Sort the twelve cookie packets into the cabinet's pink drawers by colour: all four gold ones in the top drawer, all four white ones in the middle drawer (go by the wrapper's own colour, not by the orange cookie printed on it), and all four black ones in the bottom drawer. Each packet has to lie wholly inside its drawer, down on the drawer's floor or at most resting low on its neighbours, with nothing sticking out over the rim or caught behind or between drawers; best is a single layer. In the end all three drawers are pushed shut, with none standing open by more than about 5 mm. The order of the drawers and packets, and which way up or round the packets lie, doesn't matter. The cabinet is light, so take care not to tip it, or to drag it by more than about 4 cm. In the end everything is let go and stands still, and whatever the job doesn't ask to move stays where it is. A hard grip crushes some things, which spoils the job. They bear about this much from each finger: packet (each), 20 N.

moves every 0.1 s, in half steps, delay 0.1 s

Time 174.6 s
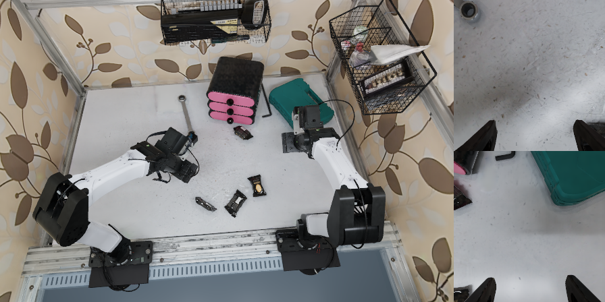C560 R559712381497588548600500507064 L458719361520592534584502446073

L359462528513450494494
L370464523511456495500
L400472514508468494500
L424474507507476495500
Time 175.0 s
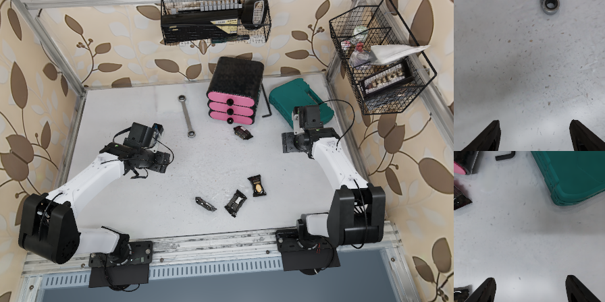C560 R559712381497588548600500507064 L438715366513589543595501469067

L453478503505488497500
L468480500505492497500
L482482498506498498500
L490482497
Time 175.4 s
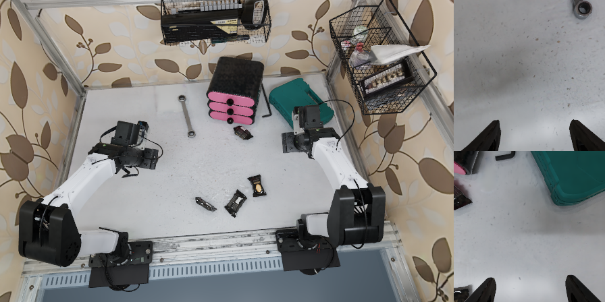C560 R559712381497588548600500507064 L427714368508589545598501483067

L496482498506502498500
L497480500506502498500
L497480500506502498500
L497482500
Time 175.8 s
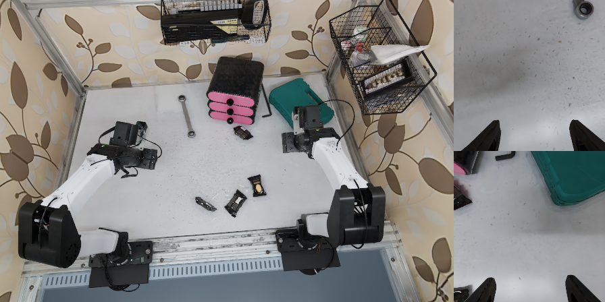C560 R559712381497588548600500507064 L427714367508589546599500483067

L497488500
L500496500
hold
hold
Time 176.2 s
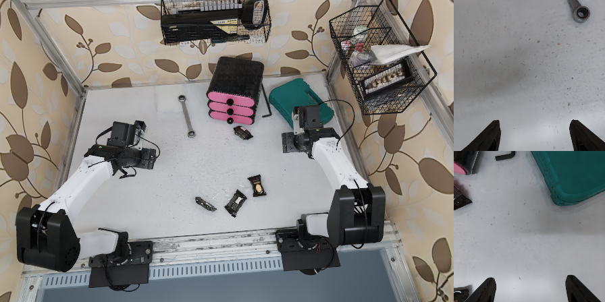C560 R559712381497588548600500507064 L427712367508588547598500482067

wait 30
R485506510503490500500
R471512521504482502500
R443522540511466505500
R417532556515452507500
R390536570520436511500
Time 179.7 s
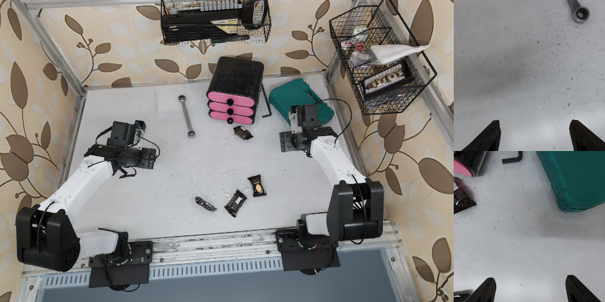C560 R556714384493587549599500515064 L427712367509588547598500482067

R375538580525428512500
R367534586529424514500
R363524591533422516500
R376508587534430517500
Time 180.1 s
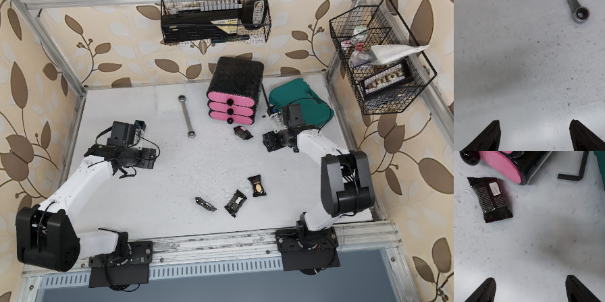C560 R540724394473584547589504546064 L427712367509588547598500482067

R388494581534436517500
R415488557529450514500
R434488539522462511500
R458490520515476507500
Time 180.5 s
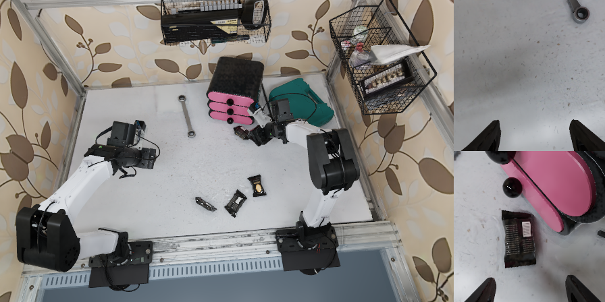C560 R526727405455577546573503568064 L427712367509588547598500482067

R469490512511484505500
R477492506508488504500
R482494505505490504500
R482496505503492505500
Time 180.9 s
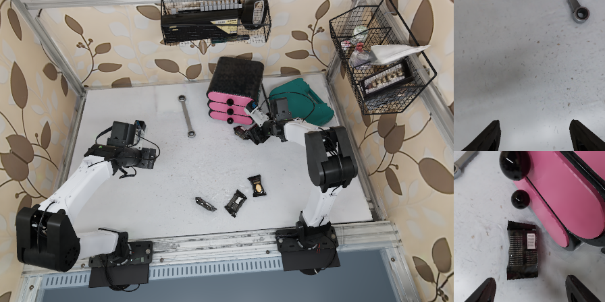C560 R524726406451574546569501572064 L427712367509588547598500482067

R483498504502492503500
R485498503502494503500
R490498500
R496498501
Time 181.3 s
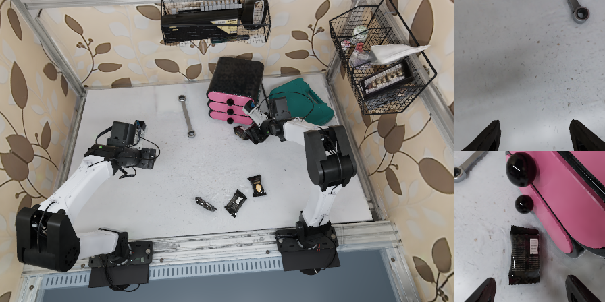C560 R522726407449573546567501574064 L427712367509588547598500482067

hold
hold
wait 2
R488522504
R473542507
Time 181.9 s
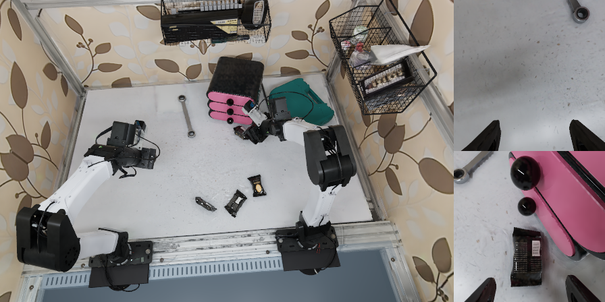C560 R521726407448572545566501575064 L427712367509588547598500482067

R466562511
R469572515
R482560520502508499500
R491548521503510498500
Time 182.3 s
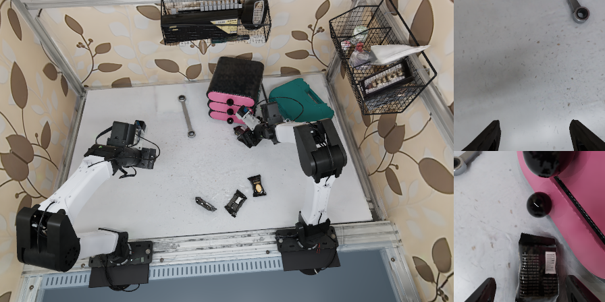C560 R515736408446573543564502577064 L427712367509588547598500482067

R495530518504508499496
R499522516504508499500
R502514510502506499500
R505512504499506498500
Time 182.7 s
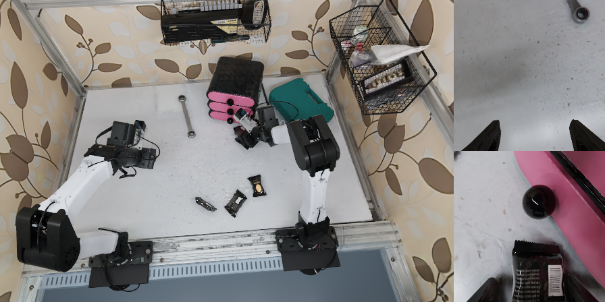C560 R514740410447572544565501576062 L427712367509588547598500482067

R506514498498506497500
R508514497498506497500
R508514497497506495500
R508514494495506496500
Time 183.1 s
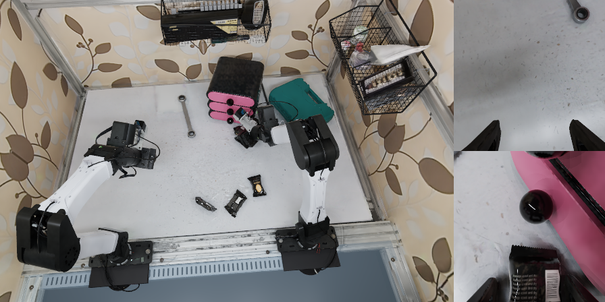C560 R513740411446571546565500576062 L427712367509588547598500482067

R508514494495506496500
R507514493495504496500
R507514493
R506512491
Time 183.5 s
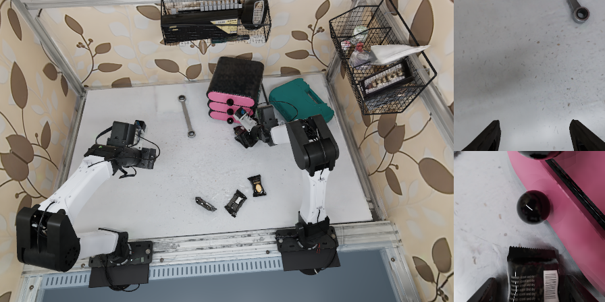C560 R513740411447571546566500575062 L427712367509588547598500482067

R504512492
R504512492
R504512492
R504506492
R504502492
R504502492
R504502492
R504502492496500498495
R504502492496500498495
R505502494496500498493
